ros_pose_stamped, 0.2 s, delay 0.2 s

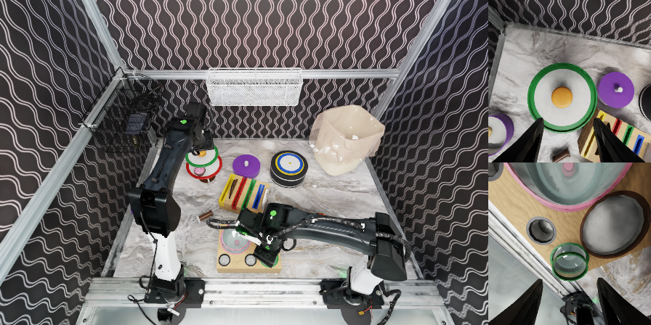R 99 -19 122, -1 -2 -100, 87 -50 1, 66. L 469 236 240, 52 5 -85, 16 -99 4, 60. Camera -130 56 870, 63 1 -77, 1 -100 -1
right_pose: {position: {x: 0.0992, y: -0.0190, z: 0.1216}, orientation: {x: 0.866, y: 0.500, z: -0.009, w: 0.008}}
right_gripper: {position: 0.0658}
left_pose: {position: {x: 0.4692, y: 0.2365, z: 0.2405}, orientation: {x: -0.959, y: -0.083, z: -0.269, w: 0.003}}
left_gripper: {position: 0.0601}

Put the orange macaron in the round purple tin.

right_pose: {position: {x: 0.0992, y: -0.0191, z: 0.1216}, orientation: {x: 0.866, y: 0.500, z: -0.009, w: 0.009}}
right_gripper: {position: 0.0669}
left_pose: {position: {x: 0.4674, y: 0.2447, z: 0.2298}, orientation: {x: -0.963, y: -0.085, z: -0.256, w: 0.020}}
left_gripper: {position: 0.0611}
